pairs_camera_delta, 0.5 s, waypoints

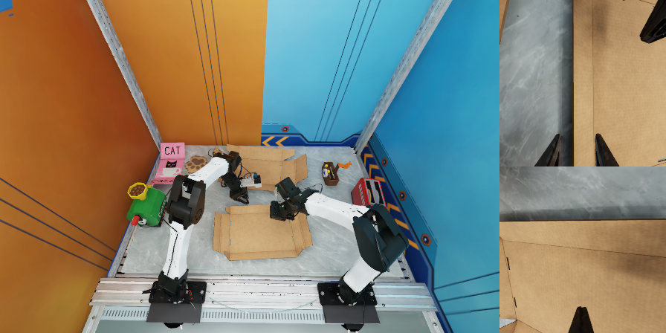R 98 213 887, -42 44 79, 91 25 35, 0. L -16 149 935, 50 71 49, 4 54 -84, 30. Camera 882, 0 -64 -77

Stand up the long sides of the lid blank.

R: position x=+0 y=+38 z=+41 rotation rx=-0.1 ry=+0.0 rz=+0.0 | L: position x=+0 y=+38 z=+29 rotation rx=+0.0 ry=-0.2 rz=+0.8
